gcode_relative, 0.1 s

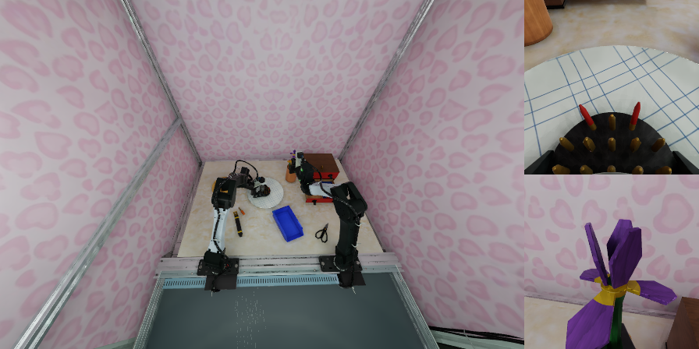R 558 -126 203, 98 20 -6, 20 -98 -1, 8. L 444 59 23, -7 -88 -48, -100 8 0, 76. Camera -134 87 887, 64 -1 -77, -2 -100 -1

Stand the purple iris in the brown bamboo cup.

T1 G91 G1 X0.1 Y0.1 Z-3.5 A0.0 B0.0 C0.0 S6.6
T2 G91 G1 X0.0 Y0.0 Z0.0 A0.0 B0.0 C0.0 S64.3
